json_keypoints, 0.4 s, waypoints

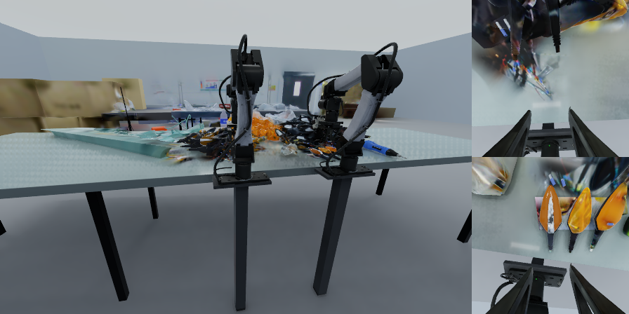R 177 -250 113, -2 0 -100, 21 -98 0, 52. L 236 214 113, 15 -1 -99, -7 -100 0, 52. Camera -623 362 316, 93 -16 -32, -17 -99 0
{"right": {"points": [178.9, -250.5, 233.1, 169.6, -215.3, 113.3, 184.3, -285.4, 113.0]}, "left": {"points": [217.5, 214.7, 231.9, 233.0, 177.7, 113.2, 238.2, 249.6, 113.3]}}

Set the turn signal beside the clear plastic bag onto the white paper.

{"done": true}
